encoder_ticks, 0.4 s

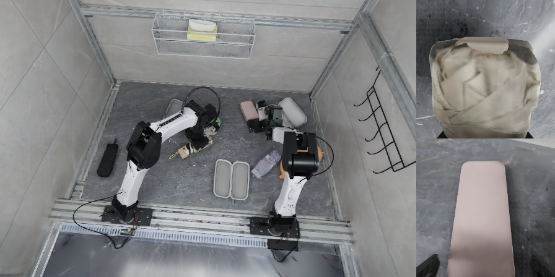R joints 3 115 65 8 -14 -11, 503 -244 39, 69 27 -67, 34 -94 -2, 93. L joints -39 126 107 -75 0 14, 325 48 60, -4 3 -100, -79 -61 1, 50. Camera -180 -24 985, 51 2 -86, 7 -100 2
2078,3357,2784,2142,1889,1918,93,1600,3477,3265,1195,2044,2205,50

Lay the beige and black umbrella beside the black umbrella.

2086,3397,2790,2192,1898,1918,94,1661,3338,3073,1277,2043,2092,7
